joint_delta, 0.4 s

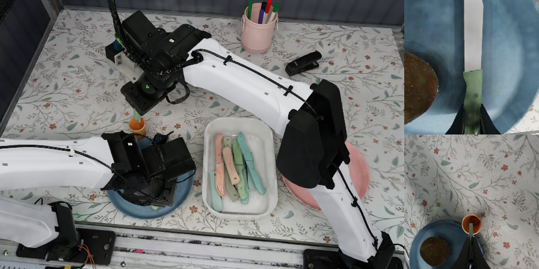R joints 57 133 129 -56 -9 4, 292 184 135, 13 50 -86, 83 -53 -18, 4. L joints -61 76 38 -44 -6 -57, 122 120 25, 16 -6 -99, -8 -100 5, 18. Camera -105 2 703, 50 4 -87, 9 -100 0

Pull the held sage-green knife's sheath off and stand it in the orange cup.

R501521514501504499496 L498514496520484483482
